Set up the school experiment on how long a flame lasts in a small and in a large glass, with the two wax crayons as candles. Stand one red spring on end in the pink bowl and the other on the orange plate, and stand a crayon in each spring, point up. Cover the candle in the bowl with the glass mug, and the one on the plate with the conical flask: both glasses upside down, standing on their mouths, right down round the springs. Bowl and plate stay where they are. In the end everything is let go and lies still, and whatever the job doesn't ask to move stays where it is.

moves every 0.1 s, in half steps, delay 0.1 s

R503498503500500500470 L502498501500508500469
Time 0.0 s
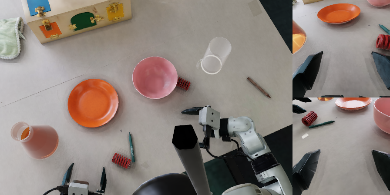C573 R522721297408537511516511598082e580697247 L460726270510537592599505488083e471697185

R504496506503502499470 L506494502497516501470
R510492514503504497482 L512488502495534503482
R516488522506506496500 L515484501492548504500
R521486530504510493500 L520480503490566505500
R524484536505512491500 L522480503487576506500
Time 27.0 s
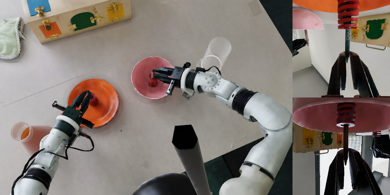C573 R504711329417545533463499407006e569665285 L460707319541521588409501542007e436673238

R501520498 L494520498
R503518499 L496518499
R503516499 L496514499
R503516499 L497512497
R501514498498500499528 L497510497499498497528
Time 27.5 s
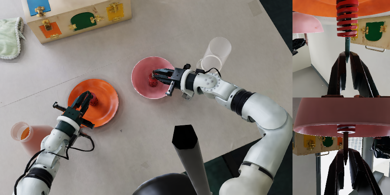C573 R504713329417544534462499408006e568666286 L460710319541521589409502542007e436675239

R499510497498500499528 L497510497499498497528
R501508498498500499521 L497506497498498499521
R499508496 L499506497e501494504
R501506496 L497506497
R499506496 L494506498
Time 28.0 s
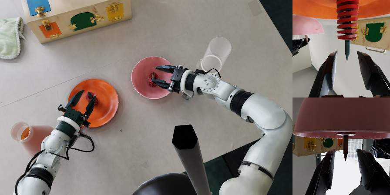C573 R504714329417544534462498408033e568667286 L459711319541522588409502542034e437675239

R499506496 L496502499
R501504498
hold
hold
hold
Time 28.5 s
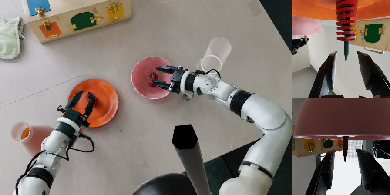C573 R504714329417545533462498408033e568667286 L459711319540522589409502541034e437674239

hold
hold
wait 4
R504494499 L497494495
R508486496 L497488491
R517470493 L491474482
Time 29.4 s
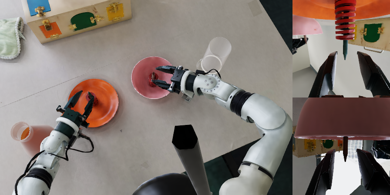C573 R504714329417545534462498408033e569666285 L458710318540522589409502540034e436674239

R520458492 L491466476
R522446492496504513540 L498460474497494484500
R520438496491510527540 L513458479494488466500
R516422510484520554535 L520456490490478442500
R508414520481526576516 L519454500489472427500
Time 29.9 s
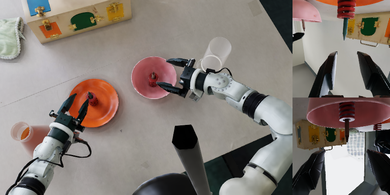C573 R509705328415539536458492410072e574663282 L456702314537519591407513535034e434668233

R510410533482530591506 L514462509484470416500
R514404545487532595500 L509470511482470416500
R517408550491532596500 L508476515480472415500
R526414555493536595500 L510482514482474416500
R533428551495536595500 L512486515481476418500
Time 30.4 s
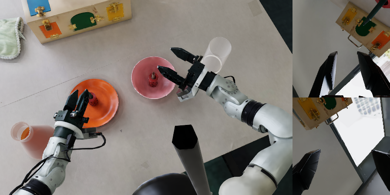C573 R509689334415490552459450423082e574670281 L457694316523512597426567509034e433668232

R542430552497538596500 L510484514481476420500
R549440548496540594500 L509484516482478422500
R552448545495542591500 L512488515482480422500
R556456540495544591500 L512490515482482422500
R559464537493544590500 L510492514481482424500
